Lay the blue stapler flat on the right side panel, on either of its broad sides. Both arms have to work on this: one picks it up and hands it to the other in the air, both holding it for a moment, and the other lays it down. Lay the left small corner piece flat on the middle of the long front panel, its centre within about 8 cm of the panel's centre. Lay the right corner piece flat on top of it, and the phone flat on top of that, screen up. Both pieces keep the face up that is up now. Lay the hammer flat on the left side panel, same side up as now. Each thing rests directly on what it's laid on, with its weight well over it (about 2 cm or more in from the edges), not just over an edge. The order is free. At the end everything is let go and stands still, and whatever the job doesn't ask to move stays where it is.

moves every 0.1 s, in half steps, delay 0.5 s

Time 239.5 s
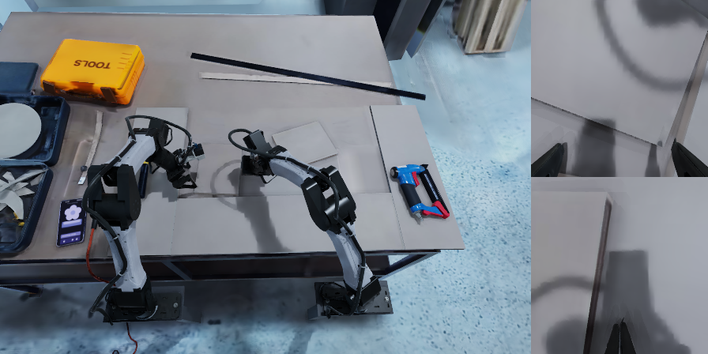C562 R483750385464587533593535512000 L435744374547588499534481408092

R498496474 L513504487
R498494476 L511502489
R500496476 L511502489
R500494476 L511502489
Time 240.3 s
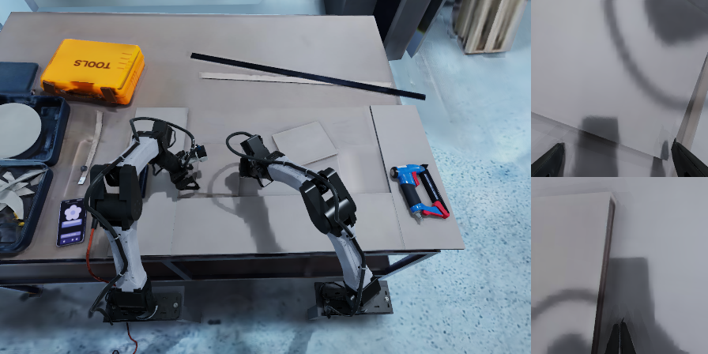C562 R481750384464585538593536508000 L437746374547588500534482408092

R502494498
R502496500
R500494502
R500494502
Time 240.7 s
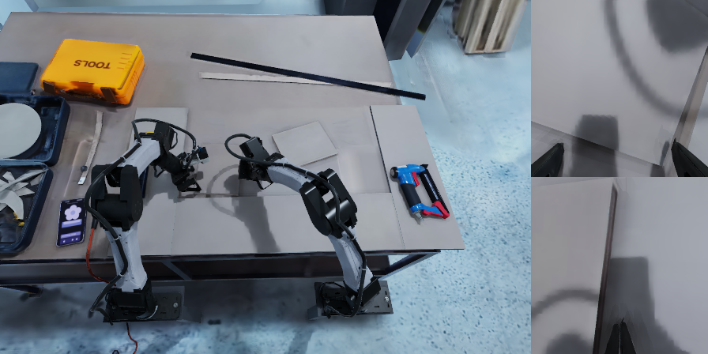C562 R481750381464586537593536508000 L438747373547588499535480408092

R500496502
R500496504
R500496504
R500496504
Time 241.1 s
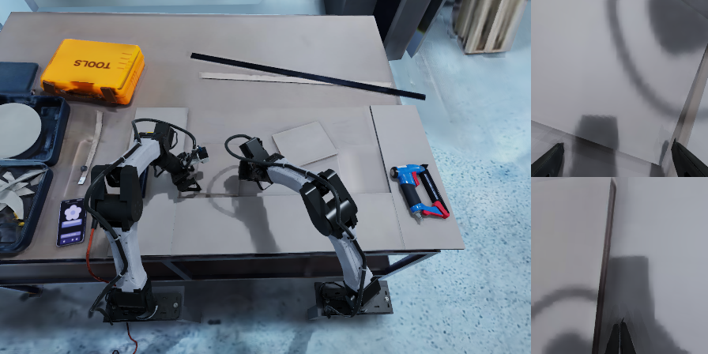C562 R481750381465586536593535507000 L438746373547588499535481408092

R500496504
R493496508508500503500 L504502502502500500500
R487496511511500507500 L508506503504500500500
R483500509513500509500 L512508499
R484502505511500507500 L512510495
R488508497508500505500 L510510495
R492514493506500502500 L511512493
R489514489 L515510489
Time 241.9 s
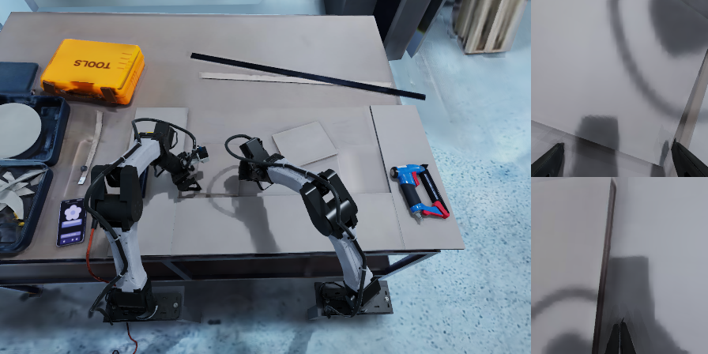C562 R481750381464585538593536508000 L438747373547588501535482408092

R485514485500498500500 L519510487496502500500
R477514480498494502500 L527510484494504496500
R474514478498492504500 L535508483495508492500
R468514475498490506500 L542508479493510487500
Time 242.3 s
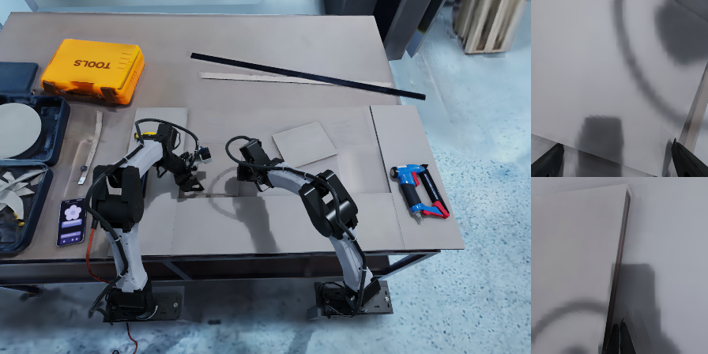C562 R479750382460581542591540510000 L440747373547588502534484408092

R462514473496488506500 L550508478493512483500
R456514468495486508500 L556508474491512481500
R449514466493484509500 L562506473492514477500
R445514462493482509500 L568506471492516475500
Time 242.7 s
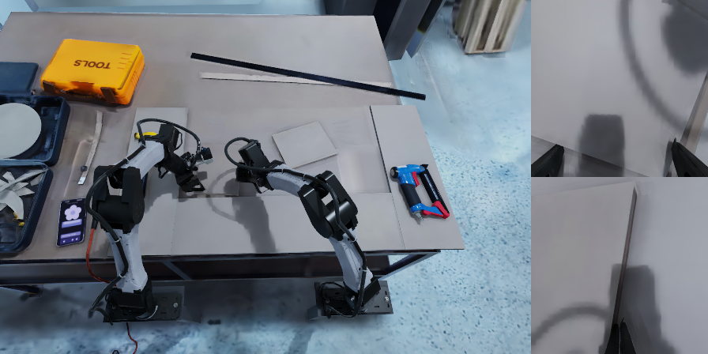C562 R478750381459580544591540511000 L441747373546589503536485408092

R439514459493480511500 L573506468490516473500
R435504459495480514500 L577500470492518473500
R431496458495480516500 L579494470494518471500
R429466462501478518500 L578486472496518472500
R426436466504478522500 L580478474498518472500
R424408470510478527500 L580470476500518470500
R422404472510478527500 L578468478500518470500
R420400478512478529500 L576462480502518470500
R419400480512480529500 L575454484504518470500
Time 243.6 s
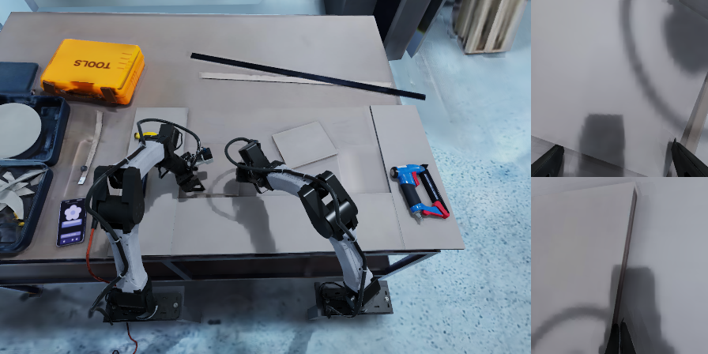C562 R478750381459580544591540511000 L441747373546589504536485408092

R419402480512480529500 L577448484506520468500
R419402480512478529500 L579442486508520469500
R420402478512478529500 L579438484508520469500
R420400476512478529500 L579436484508520469500
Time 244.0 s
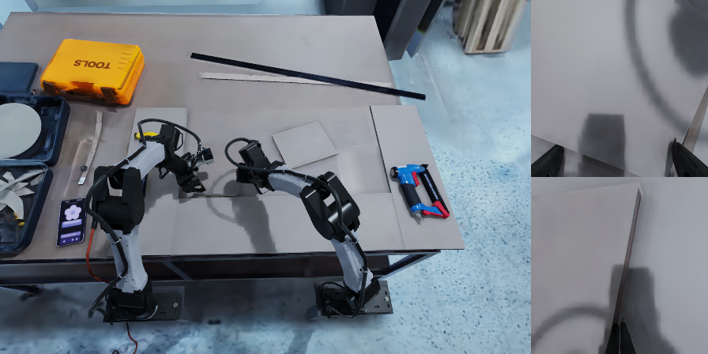C562 R478749380459580544591540511000 L441747373546589504535486408092

R420396476512478529500 L581432484511522467500
R420394474512478529500 L581428484511522467500
R436408453510474527500 L598438456507520466500
R453422432508470527500 L614446429501518466500
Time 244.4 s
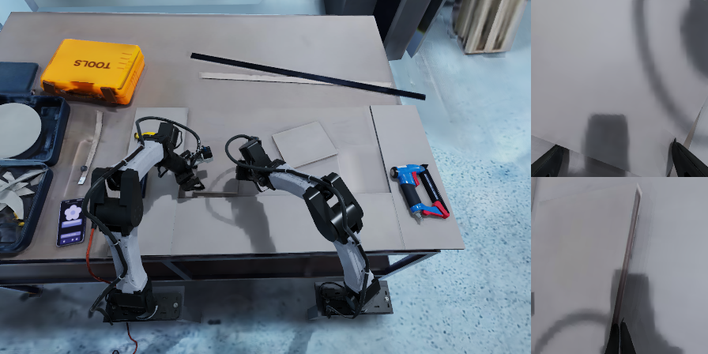C562 R478743381458578546590541512000 L441744374545589507536489407092

R458434426506470525500 L621456419497518466500
R462440425504468524500 L623458415495516465500
R464444425504466524500 L623458411495516465500
R461442429504466524500 L621456415493516465500
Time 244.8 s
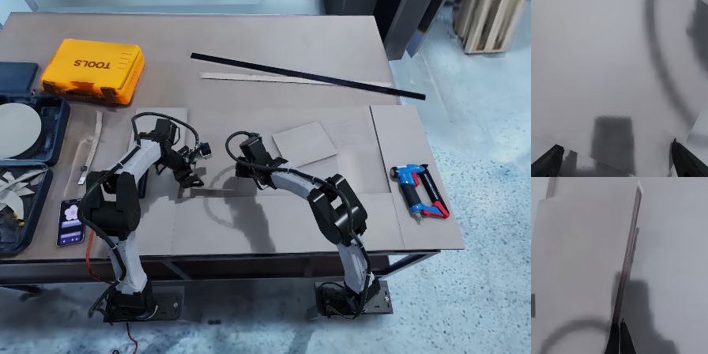C562 R478737381456576549589543514000 L441739375545589512536494407092

R463438431506466527500 L621454413493516465500
R465436431506464527500 L621456409493516465500
R461438435506464527500 L617458413491518465500
R463442435504462526500 L619458413491518465500
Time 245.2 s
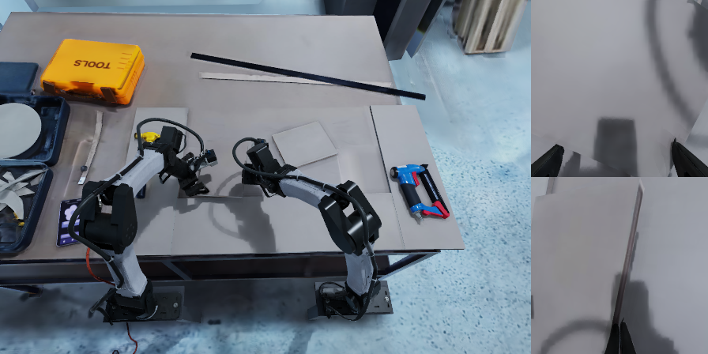C562 R484736372456577547589542515000 L447736366545588513538495407092

R467444431504462526500 L623460409491518465500
R463446435504462528500 L617462415491518467500
R465448435504462528500 L619460413491518467500
R469450433502460528500 L621460413491518465500
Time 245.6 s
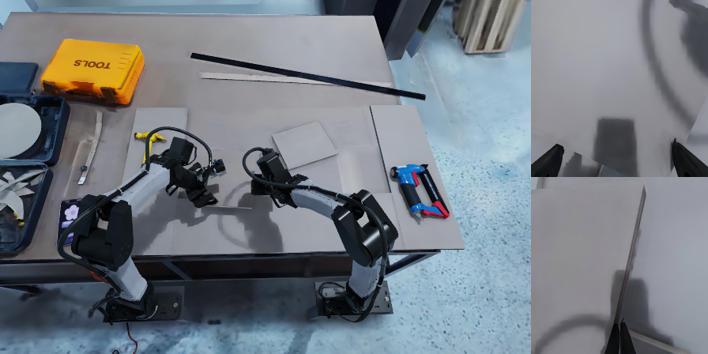C562 R491736363456578544590541517000 L455734355544588514541494409092

R465452439502460530500 L615462419491518467500
R467454439502458530500 L619462419491518467500
R473458436502458530500 L625462416491516467500
R467458439502458530500 L618462423491518467500
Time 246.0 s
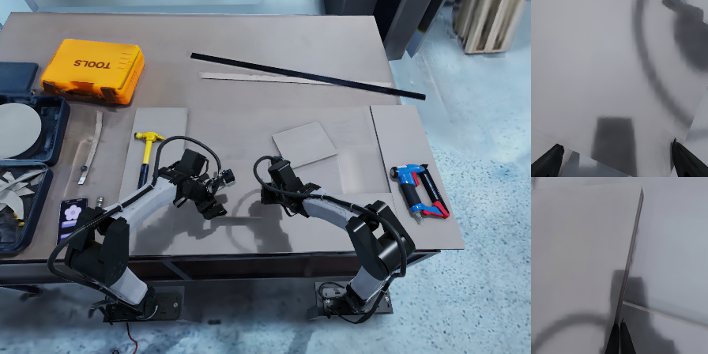C562 R498736356456579542590540520000 L462733346544589514543493410092

R469460439500456530500 L618468423488516469500
R473462440499454532500 L622474423488514471500
R469462441499456532500 L618476427488516473500
R473466440499454534500 L620478429488514475500
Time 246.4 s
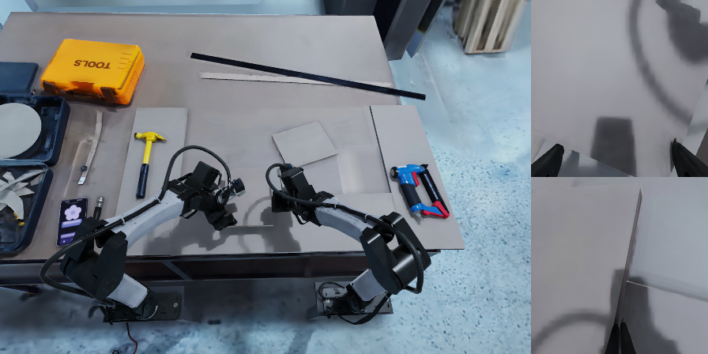C562 R507737348454580539589540523000 L471733337545588515546492412092

R479468440499454534500 L624482432488512475500
R472466444499456534500 L617484441490512477500
R472468444501454536500 L617488443490510479500
R478468446503454538500 L624484448494506479500
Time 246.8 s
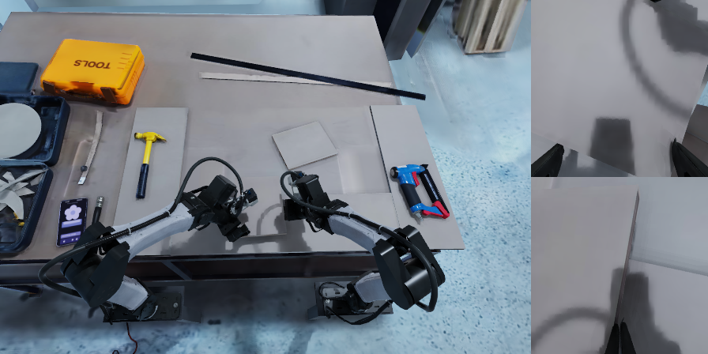C562 R516739342454581537589539525000 L481734329545588515549489414092

R470464453503456538500 L614478459498506478500
R453468464503460538500 L595482471498508480500
R444474474501464538500 L580488482497510482500
R448490478499470534500 L565500489499510484500
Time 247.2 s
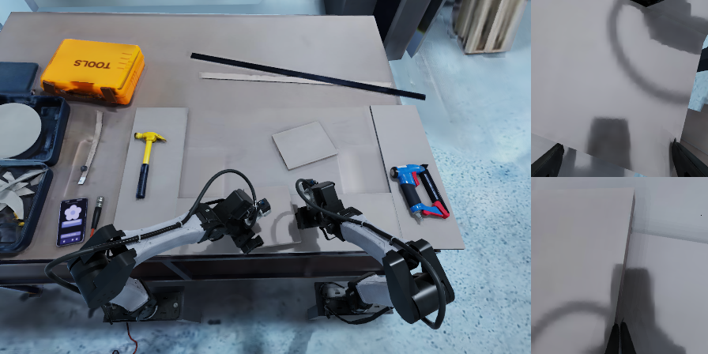C562 R525742337454583533588538527000 L490735321547587514551486415092

R453502482496476530500 L553510494499508488500
R467504491494486522500 L530516500498504494500
R482504499495492516500 L510526503496502502500
R504498504497496512500 L490518503498500502500
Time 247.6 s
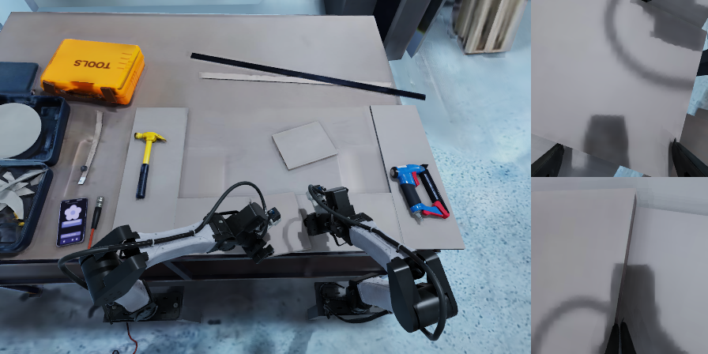C562 R532744332452583530587538533000 L498739314546588514555485418092

R527496512499502508500 L469514506498496504500
R529474512 L463494505
R527454512 L464472503
R514420523508494505500 L473444506
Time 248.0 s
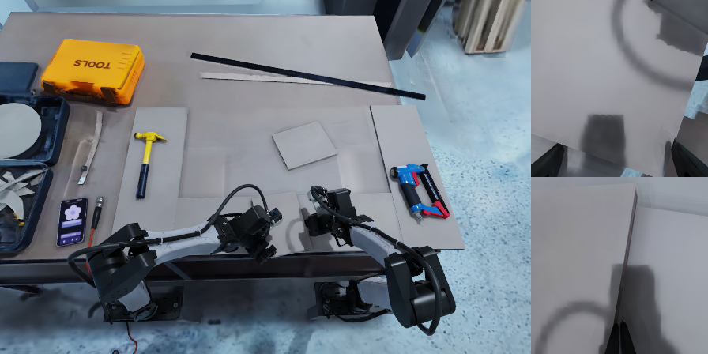C562 R533746333451582531586538534000 L499741315545588515558484420092

R507398537514494505500 L481428507
R501420536516494505500 L497444512
R497450532514496505500 L513460519504502494500
R498478522508498503500 L509486515
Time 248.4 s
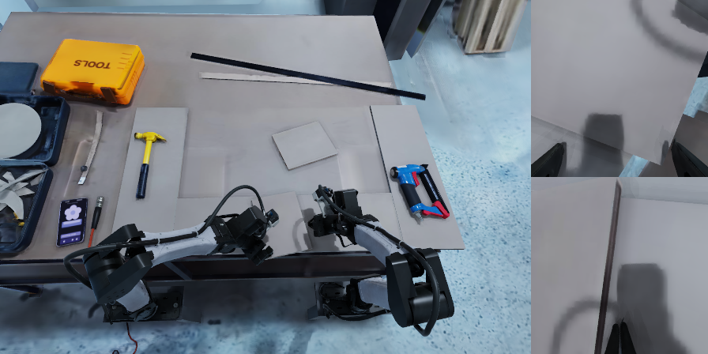C562 R536746331450582528586541531000 L496741314544589515559484421092

R498484520 L503496512
R498484520 L503496512
R498484520 L505496514
R499486518 L505496510
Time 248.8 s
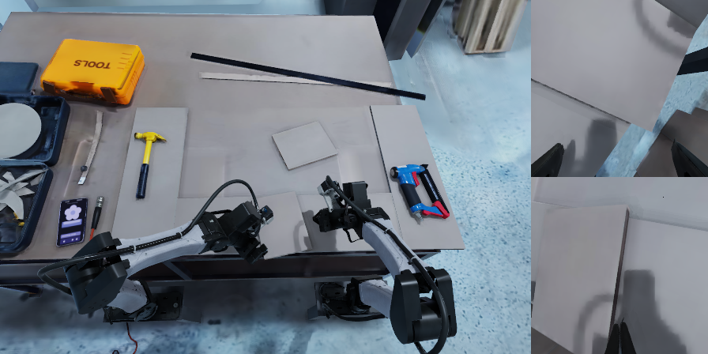C562 R538735332449581529585541533000 L492732313543589515559484421092

R499492512 L504502506
R500500506 L500508502
L498510500
L500508500
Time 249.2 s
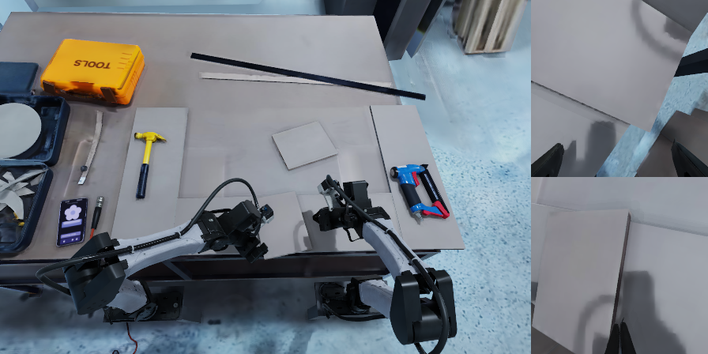C562 R538734333449581530585541534000 L492731314544589515559484421092

L500502500
hold
hold
hold
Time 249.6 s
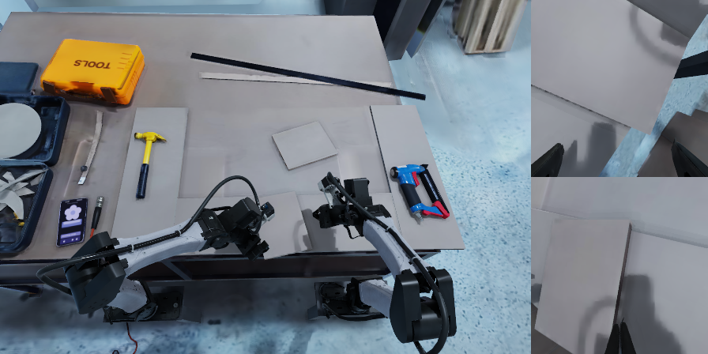C562 R538732335448580531584541534000 L493730315544588515559484420092

R510492529500500496500 L480492521
R520488558503500490500 L461486539
R524486572503500486500 L450478550
R529494570501500484500 L452474552504504496500
R533500571502502480500 L454468551506508494500
R536504573502502478500 L452468552507508492500
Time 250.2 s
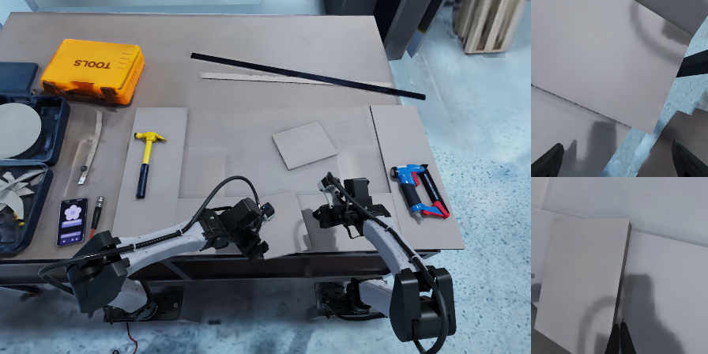C562 R538733335448580531584541534000 L492731315543589514559484421092

R530506553499502482500 L467470538507510492500
R530506553499504482500 L465470537507510492500
R531506559499504482500 L461470541507510492500
R534506573500504480500 L452472550506508494500
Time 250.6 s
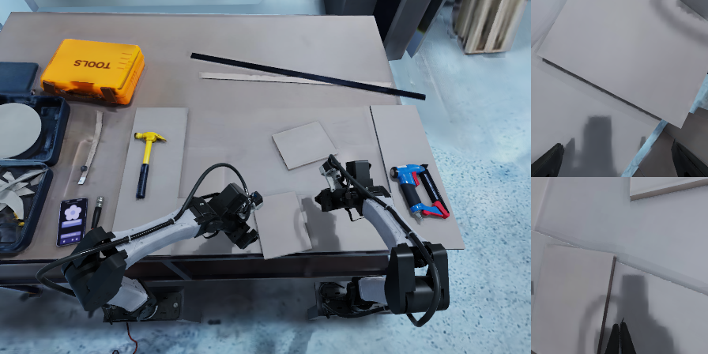C562 R541729349451581533586537535000 L483731324540591514562484423092

R532508553497504482500 L467478538506508494500
R532508553499502482500 L467482538504510496500
R533506559500502480500 L461488539500508498500
R536506573500504478500 L452490550502508496500
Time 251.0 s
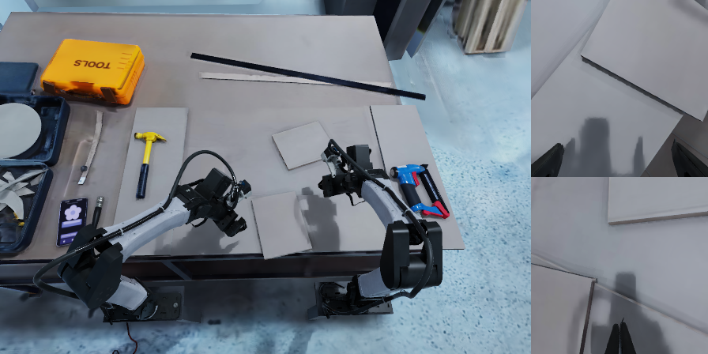C562 R544729360457583535588530535000 L475729332541590514562484423092

R530510553497504482500 L465492537502508496500
R532510553497504482500 L465492535502508496500
R535508559498504480500 L463490541502508498500
R538506573500504478500 L454490551502508498500
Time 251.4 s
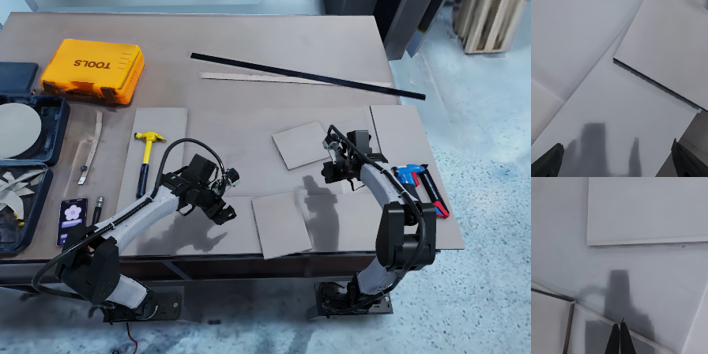C562 R548728372463586537591524535000 L467726340542589515561484423092

R532510553499504482500 L465494539502508498500
R532510553497504482500 L484498519502508496500
R533510559498504480500 L502498502502508496500
R536508573500504478500 L508498497500506496500
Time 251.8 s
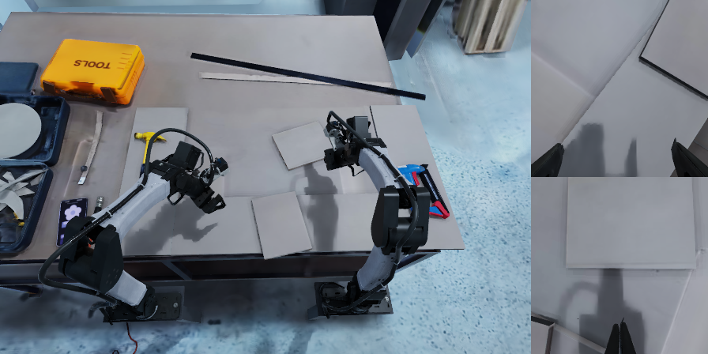C562 R551728382469587538592518535000 L460724347543589515561484423092

R532512553497504482500 L506500496
R534512553497504482500 L506500496
R535510559497504482500 L504500496
R538510573500506480500 L504500498
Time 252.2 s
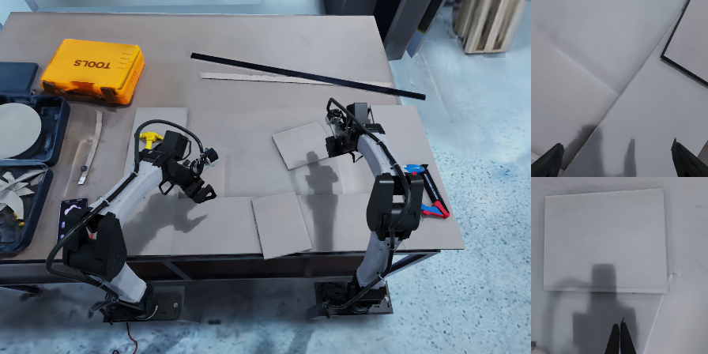C562 R555727395476589540593510534000 L452723354543589515560484422092

R534516553497506482500
R534518555502506480500
R534516555504504480500
R534516557506504480500
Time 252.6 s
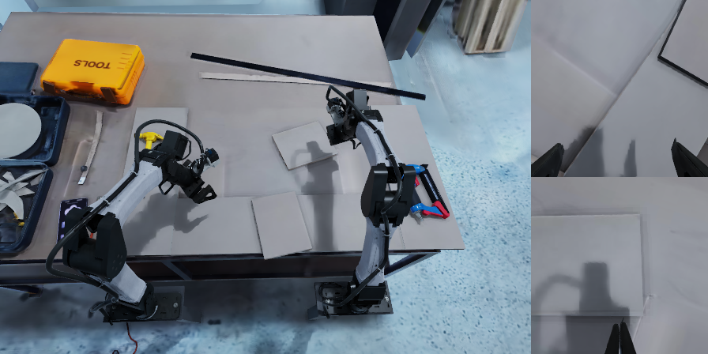C562 R559726407483589541594503534000 L453723354544589515559484421092

R531520545503506482500
R524522524499506486500
R517532507495504490500
R514538499493504491500
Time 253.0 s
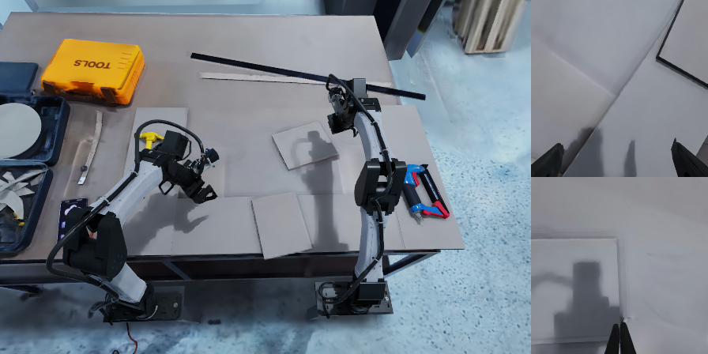C562 R562725419489589545594495533000 L453723354545588514558483421092

R512542497491504493500
R512544497491504493500
R510544497490504495500
R510542495490504495500
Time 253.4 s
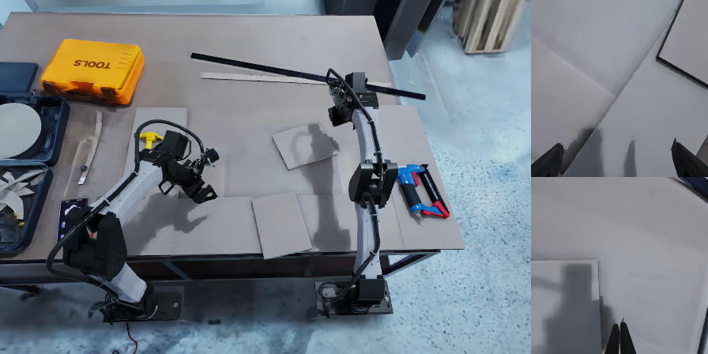C562 R565726427494587549594489532000 L453723354545588514558483421092

R510538495492504495500
R511538493492504495500
R511536493492504495500
R509534487490504495500
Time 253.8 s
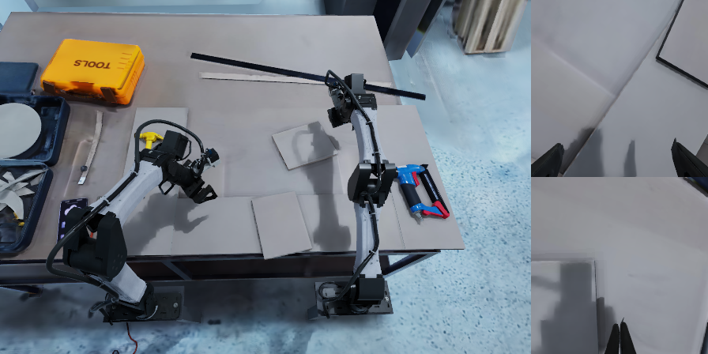C562 R565729428495588548594488532000 L453723354545588514558483421092

R509530489490502495500
R509530489490502495500
R509528489490504495500
R509526491492504495500
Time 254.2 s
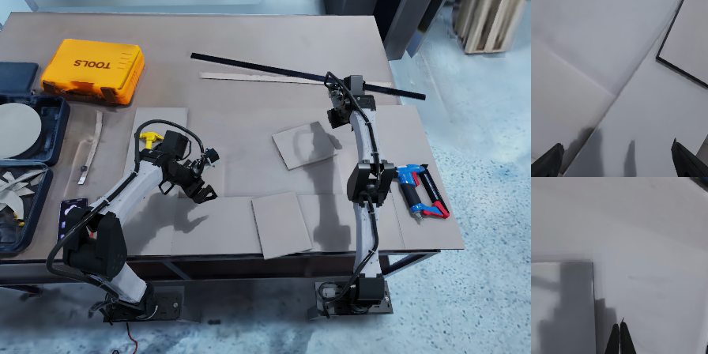C562 R565731428495588548594488532000 L453723354545588514558483421092

R507520492494504496500
R504514494
R502514494
R500512494
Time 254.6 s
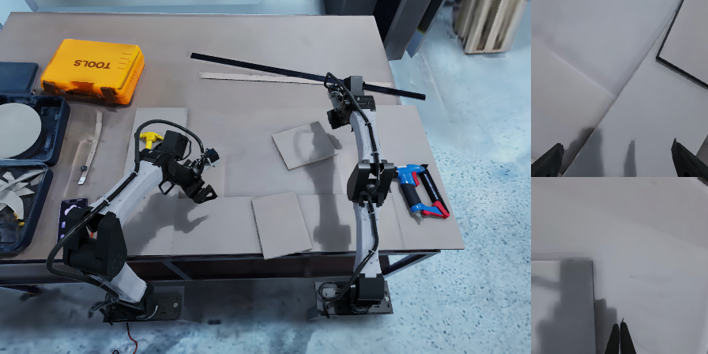C562 R566732428495588547594488532000 L453723354545588514558483421092

R498512496
R498506498
hold
hold
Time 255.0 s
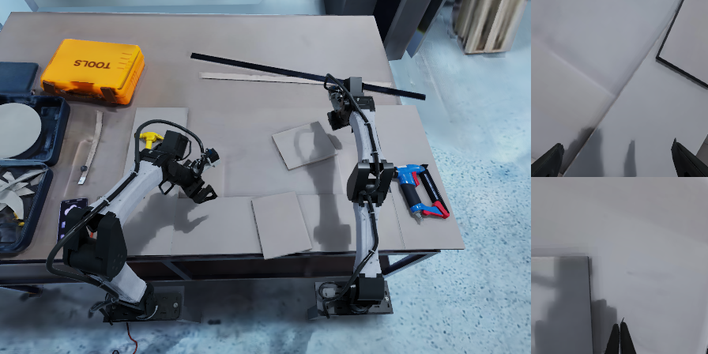C562 R567734428498589546594486531000 L453723354545588514558483421092

hold
R498528498498498500500
R496556496496498500500
R497560492
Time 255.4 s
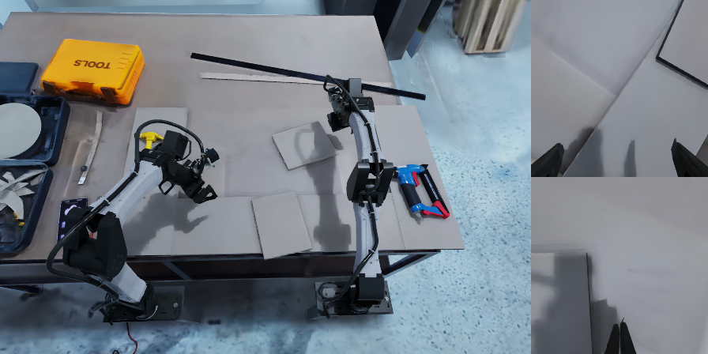C562 R567735427498590544594486531000 L453723354545588514558483421092

R496530498
R496508504
R498498506506498500500
R496508500
R494520498
R487520491
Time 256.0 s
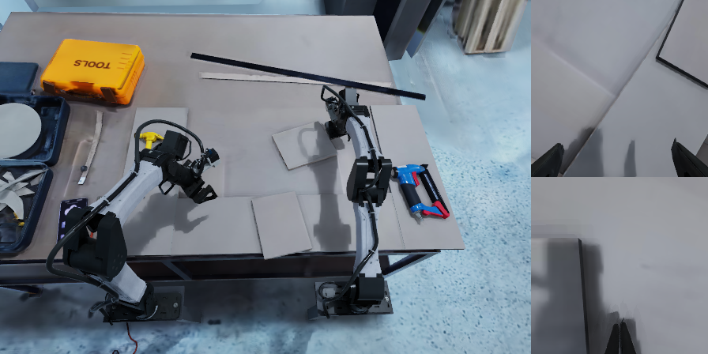C562 R567749425498592539594488532000 L453723354545588514558483421092

R477518482
R472518478
R470516476494500500500
R456516472492498499500
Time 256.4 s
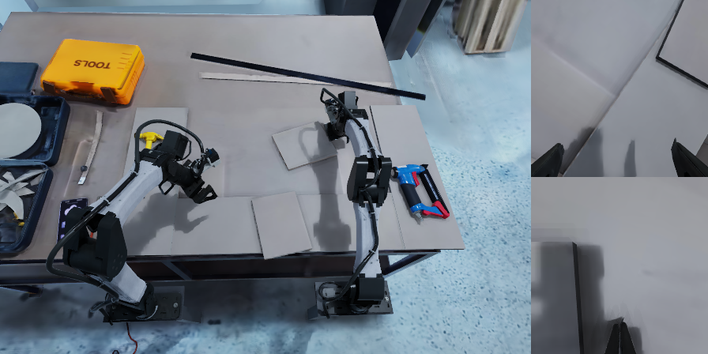C562 R567750427498590543594487531000 L453723354545588514558483421092

R446514468490496501500
R431512464488494503500
R417510461487494507500
R407508459487492509500
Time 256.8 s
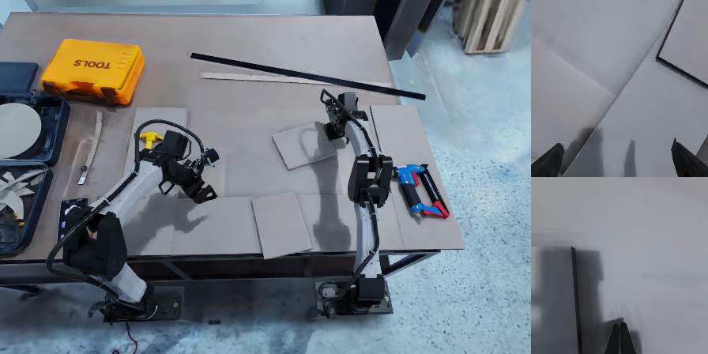C562 R567750427499589545594486530000 L453723354545588514558483421092

R401506456485492509500
R397506456485492511500
R391506455485490513500
R389506455487490515500
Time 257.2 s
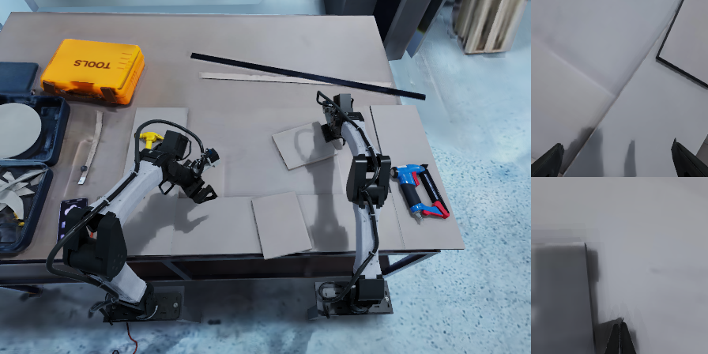C562 R564750425502589545595484528000 L453723354545588514558483421092

R389506453487490515500
R391506451487490515500
R395504452487490515500
R397504454487490515500
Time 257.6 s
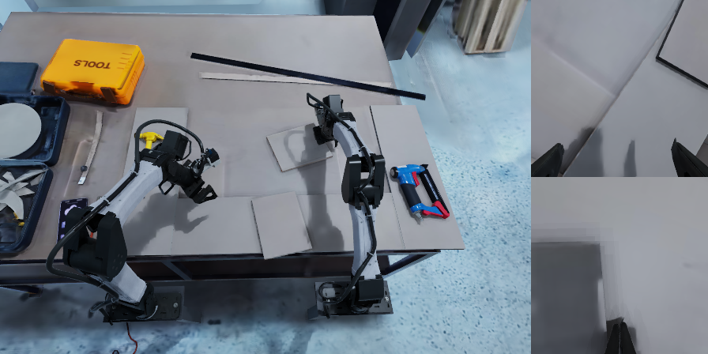C562 R556750422503591541595485528000 L453723354545588514558483421092

R399502454487490515500
R426476466489490515500
R454450476491490513500
R480418494495490514500
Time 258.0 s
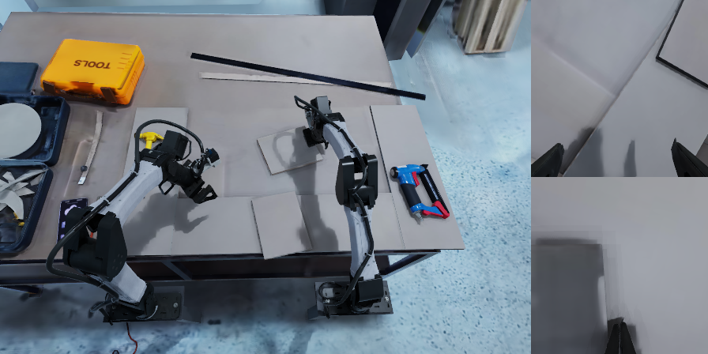C562 R546750419501592539595487529000 L453723354545588514558483421092

R500386522505492512500
R499406532511494511500
R500448526511494507500
R499488510504496504500
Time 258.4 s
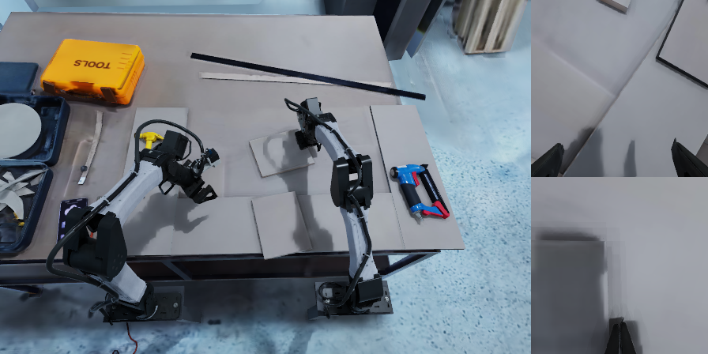C562 R540750413500595533595490530000 L453723354545588514558483421092

R496498504502494504500
R496494504502496504500
R496492502
R498492504
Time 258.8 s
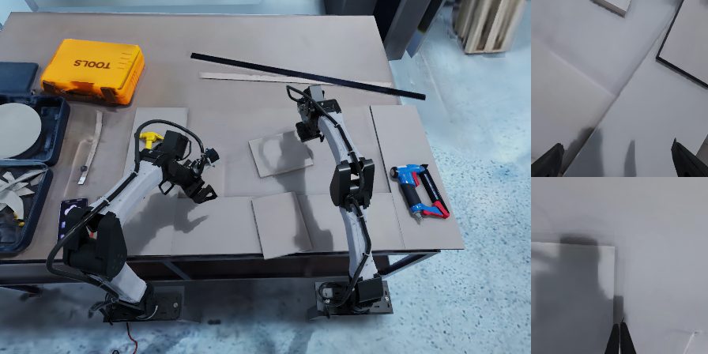C562 R538737414495595531595494532000 L453723354545588514558483421092

R498492504
R500492504
R500492504
R500492504
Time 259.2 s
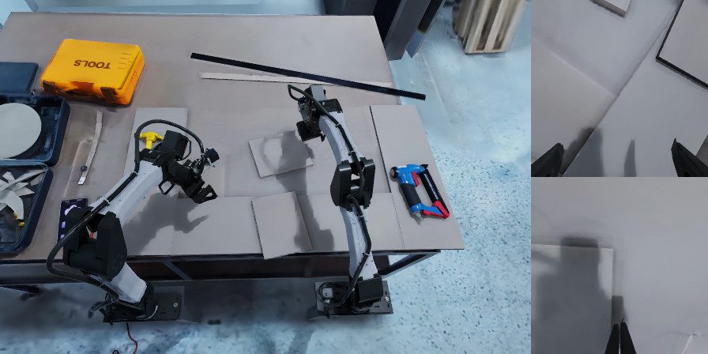C562 R538737414494595532594495533000 L453723354545588514558483421092

R500492504
R500492504
hold
hold
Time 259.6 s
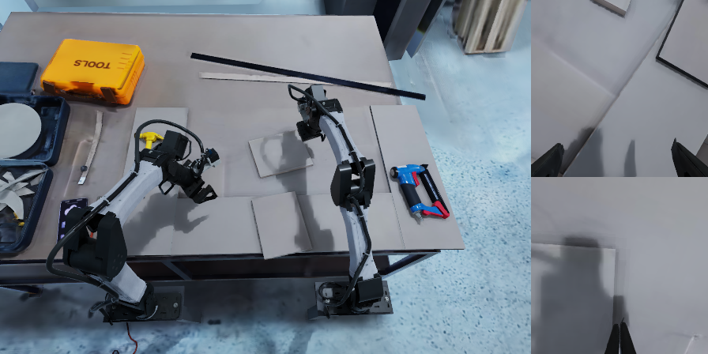C562 R538737414493595531594496534000 L453723354545588514558483421092

hold
R531502492494500520500 L529510534
R563506485489502539500 L559520569498502500500
R586508475484504553500 L579530592
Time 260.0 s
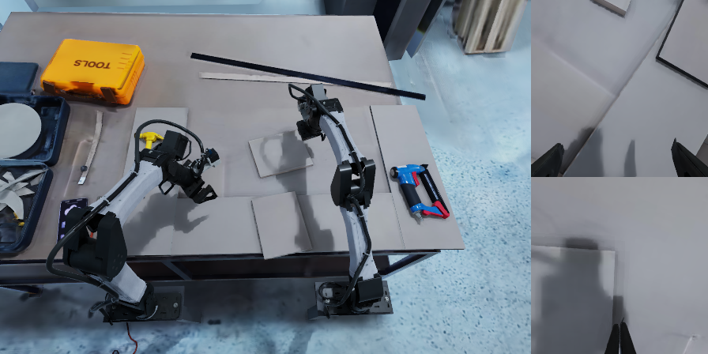C562 R538736415492594532594496534000 L453723354545588514558483421092

R586492473487502559500 L587532595496502500500
R524482478499496544500 L585526595
R466488479504490528500 L585526595496500500500
R429496480507488517500 L587528595
R421496480507490511500 L587530595496500500500
